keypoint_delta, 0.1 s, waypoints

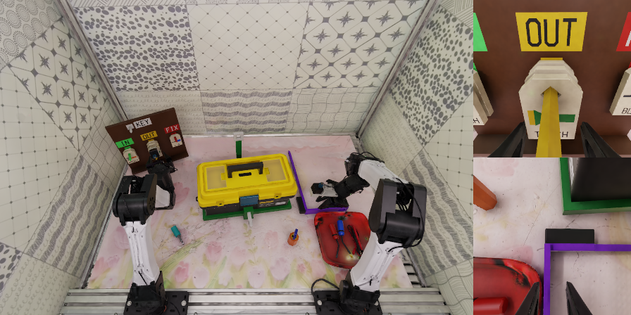R 307 830 428, -54 84 -6, -8 2 100, 28. L -364 801 647, -40 5 91, 91 1 41, 57. Camera 895, -2 78 62, 100 2 0

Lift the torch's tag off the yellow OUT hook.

R499500499501500505501500496 L500499500504500503495501499
